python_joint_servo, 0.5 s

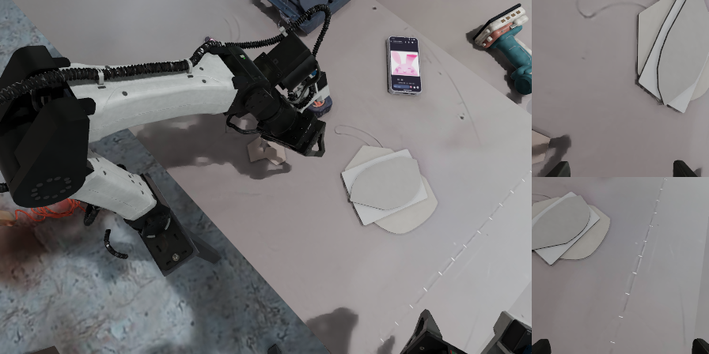R joints -12 60 47 -37 -27 -28, 294 -214 190, 66 32 -68, 44 -90 0, 93. L joints 0 85 54 -36 24 -25, 326 162 104, 36 -41 -84, 24 -83 50, 68. Camera 112 -8 699, 18 26 -95, 82 -58 0
right.servo_j([-0.210, 1.041, 0.826, -0.647, -0.472, -0.488])
right.gripper.move(0.093)
left.servo_j([-0.003, 1.484, 0.934, -0.620, 0.416, -0.431])
left.gripper.move(0.068)

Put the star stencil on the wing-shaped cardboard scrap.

right.gripper.move(0.094)
left.servo_j([0.052, 1.583, 1.008, -0.991, 0.013, 0.274])
left.gripper.move(0.093)
